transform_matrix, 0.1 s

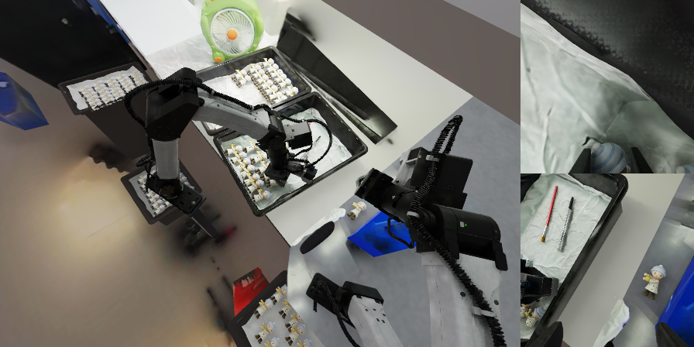R 237 -207 226, 51 30 -81, 10 -95 -29, 70. L 225 12 35, -8 -31 -95, -99 -12 12, 29. Camera -84 -90 721, 38 24 -90, 54 -84 0
right matrix: 0.856 0.104 0.506 0.237 -0.062 -0.952 0.301 -0.207 0.513 -0.289 -0.808 0.226; gripper: 0.070
left matrix: 0.150 -0.986 -0.078 0.225 -0.942 -0.119 -0.313 0.012 0.299 0.121 -0.947 0.035; gripper: 0.029

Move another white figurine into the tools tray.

right matrix: 0.856 0.105 0.506 0.237 -0.061 -0.952 0.301 -0.207 0.513 -0.288 -0.808 0.226
left matrix: 0.141 -0.987 -0.074 0.230 -0.943 -0.111 -0.313 0.005 0.301 0.114 -0.947 0.072; gripper: 0.015
